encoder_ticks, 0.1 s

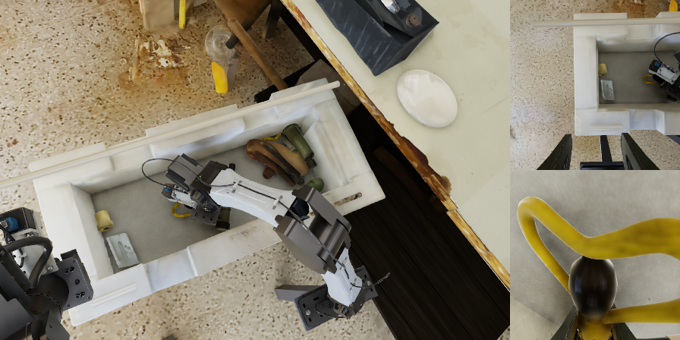R joints 33 128 87 -52 -1 -19, 328 -10 153, -6 -1 -100, 79 -61 -4, 27. L joints 12 77 98 -85 6 11, 272 272 489, 45 -1 -89, -1 -100 0, 48. Camera 176 101 1095, 21 -27 -94, -38 -91 18
2428,3507,3040,1456,2034,1833,27,2186,2925,3163,1085,2115,2177,48

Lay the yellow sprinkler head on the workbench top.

2392,3449,3181,1331,1961,1967,0,2186,2925,3163,1085,2115,2177,48
